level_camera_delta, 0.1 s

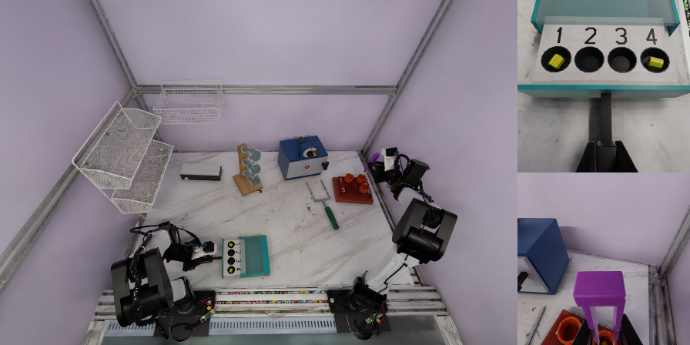R 504 699 614, -27 33 91, 96 0 29, 21. L -187 853 260, 68 73 6, 8 0 -100, 14. Camera 882, 1 78 63, 100 -1 0

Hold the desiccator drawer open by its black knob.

R498512501499496500501 L500500500500500500494
